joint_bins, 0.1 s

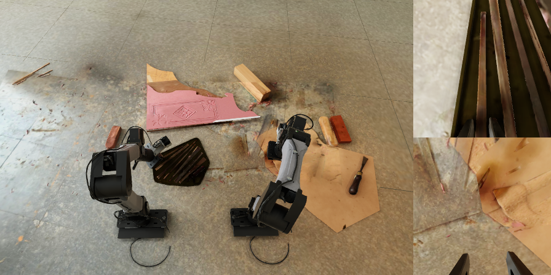R joints -26 69 57 -64 -3 -14, 218 -320 147, 24 -4 -97, -19 -98 0, 40. L joints 5 88 35 -19 28 54, 278 180 18, 31 -43 -85, -81 -58 1, 17. Camera -188 -6 980, 51 -3 -86, -2 -100 2

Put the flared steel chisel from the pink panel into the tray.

128 128 128 128 128 128 112 128 122 134 115 128 128 43
